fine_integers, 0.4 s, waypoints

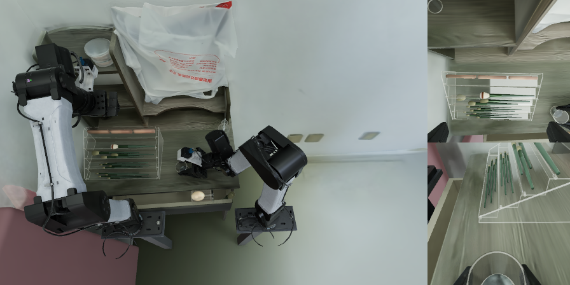R 192 64 41, -1 90 -43, 100 0 -2, 46. L 279 274 299, 45 -1 -89, 0 -100 1, 95. Camera -148 -31 858, 48 -3 -88, -4 -100 1
19218,6371,4060,-15364,-15147,-9465,4565,27852,27382,29949,30431,51,7253,9457

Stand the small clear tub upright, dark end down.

19156,6615,3446,-15301,-15172,-9622,4118,27850,27379,29958,30428,49,7256,9460
